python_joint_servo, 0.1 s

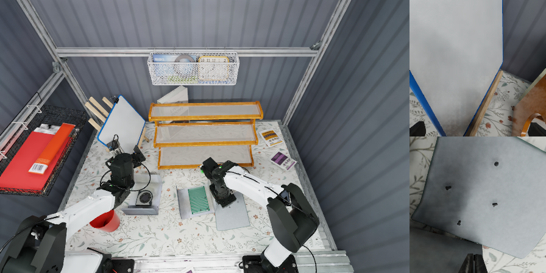R joints 37 97 65 -60 3 99, 232 -138 69, 1 -5 -100, -88 -48 2, 3. L joints -18 80 38 23 -34 -24, 407 269 191, 92 29 -28, 35 -91 21, 92. Camera -79 -46 880, 63 -3 -77, -3 -100 1
right.servo_j([0.651, 1.687, 1.133, -1.040, 0.050, 1.720])
right.gripper.move(0.003)
left.servo_j([-0.316, 1.401, 0.658, 0.399, -0.591, -0.419])
left.gripper.move(0.092)

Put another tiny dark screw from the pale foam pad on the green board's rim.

right.servo_j([0.722, 1.761, 1.353, -1.311, 0.189, 1.375])
right.gripper.move(0.000)
